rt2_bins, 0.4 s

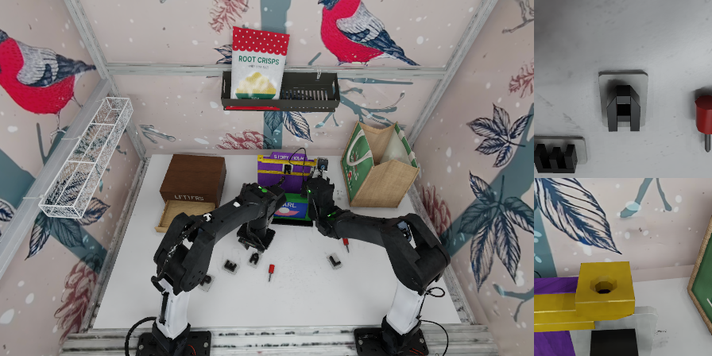R 483 -133 182, 96 -15 -22, -16 -99 0, 27. L 255 83 91, -13 7 -99, -44 -90 -1, 39. Camera -128 72 919, 63 -3 -78, -2 -100 2

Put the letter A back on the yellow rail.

0 128 128 128 128 129 128 214 126 130 96 129 129 129 146
